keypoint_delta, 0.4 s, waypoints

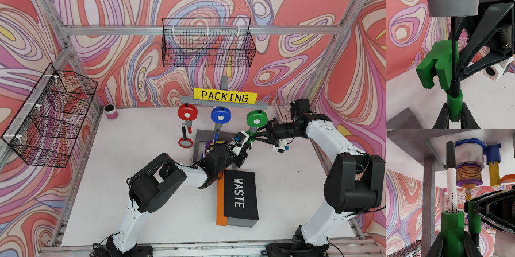R 250 678 514, -79 55 26, -31 0 -95, 23. L 220 714 491, 78 9 62, 62 0 -79, 14. Camera 872, 0 78 63, 100 0 0

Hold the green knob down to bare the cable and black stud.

R502510501494505476509505519 L501498500492497512509497490
